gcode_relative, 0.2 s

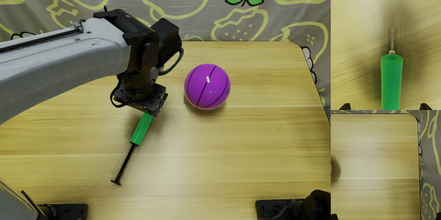R 276 -355 313, 49 0 -87, 1 -100 0, 95. L 264 76 85, 0 1 -100, -41 -91 -1, 66. Camera 56 33 551, 39 -3 -92, -2 -100 3

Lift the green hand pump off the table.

T2 G91 G1 X0.9 Y-0.1 Z0.5 A0.0 B0.0 C0.0 S66.1
